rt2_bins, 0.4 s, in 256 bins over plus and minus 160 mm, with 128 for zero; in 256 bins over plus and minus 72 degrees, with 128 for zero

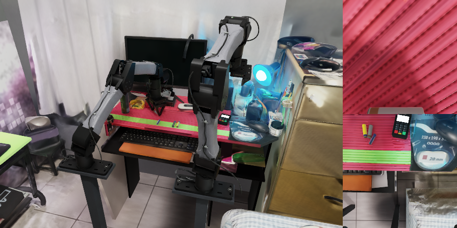R 276 -272 316, 46 1 -89, 1 -100 -1, 92. L 483 92 25, 4 -1 -100, -66 -75 -2, 65. Camera -626 -267 669, 84 21 -50, 24 -97 0

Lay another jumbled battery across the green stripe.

0 128 128 128 128 128 128 0 128 128 124 128 128 128 72
